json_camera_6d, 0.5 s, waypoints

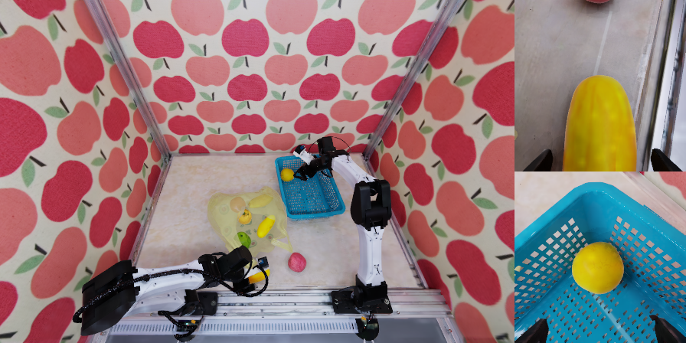R 210 -6 1016, -50 21 84, 63 -58 52, 85. L -18 391 792, 53 44 73, 24 74 -62, 81. Camera 891, -1 -64 -77
{"right": {"position": [0.210, -0.006, 1.016], "rotation": [-0.593, -0.790, -0.153, 0.632, -0.575, 0.519], "gripper": 0.085}, "left": {"position": [-0.018, 0.391, 0.792], "rotation": [0.812, -0.508, -0.287, 0.244, 0.742, -0.625], "gripper": 0.081}}

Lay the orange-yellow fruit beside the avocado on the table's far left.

{"right": {"position": [0.210, -0.024, 0.994], "rotation": [-0.590, -0.783, -0.198, 0.623, -0.597, 0.505], "gripper": 0.086}, "left": {"position": [-0.015, 0.391, 0.792], "rotation": [0.808, -0.512, -0.291, 0.244, 0.741, -0.626], "gripper": 0.080}}
